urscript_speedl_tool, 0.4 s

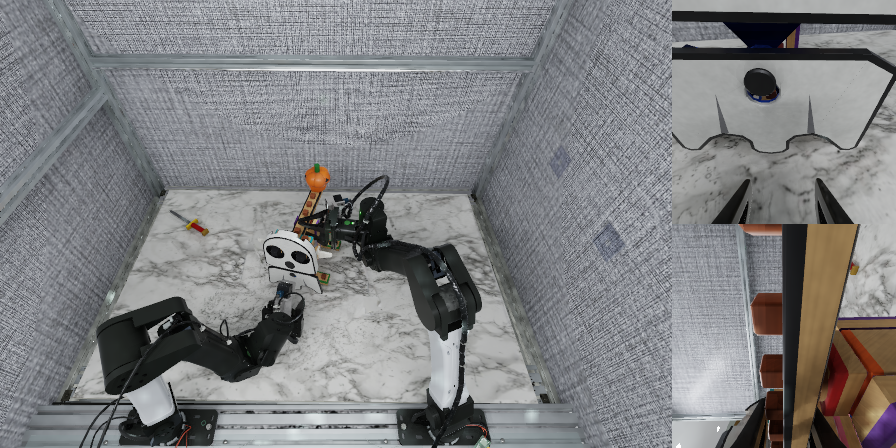R -79 663 547, -99 1 15, 1 100 -2, 26. L -107 815 412, 25 37 90, 96 -2 -26, 44. Camera 869, 0 77 64, 100 -1 0

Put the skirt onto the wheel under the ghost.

speedl(in_tool([0.000, 0.000, 0.000, 0.00, 0.00, 0.00]), a=5) # right
rq_move(255) # right
speedl(in_tool([0.002, 0.001, -0.002, 0.00, 0.00, 0.01]), a=5) # left
rq_move(134) # left
